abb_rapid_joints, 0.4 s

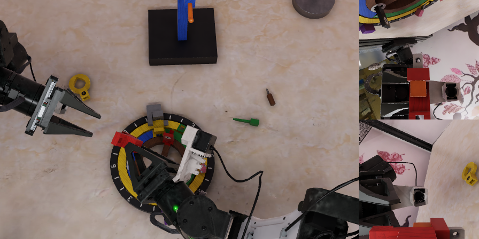R joints 71 107 32 71 31 68, 225 71 148, 78 63 -6, 22 -36 -91, 25. L joints -1 111 78 -89 62 -29, 271 153 165, -26 -88 -40, 81 -43 40, 28. Camera -6 -1 845, 39 0 -92, 0 -100 0
T_ROB_R: MoveAbsJ [71.2,107.1,31.7,71.0,31.2,67.8], vmax, fine, tool0;
T_ROB_R: g_MoveTo 25.2;
T_ROB_L: MoveAbsJ [-1.3,111.2,78.4,-89.5,61.8,-28.7], vmax, fine, tool0;
T_ROB_L: g_MoveTo 27.6;

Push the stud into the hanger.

T_ROB_R: MoveAbsJ [71.2,107.1,31.7,70.9,31.2,67.8], vmax, fine, tool0;
T_ROB_R: g_MoveTo 14.7;
T_ROB_L: MoveAbsJ [0.3,113.3,79.8,-94.3,62.0,-25.9], vmax, fine, tool0;
T_ROB_L: g_MoveTo 28.2;
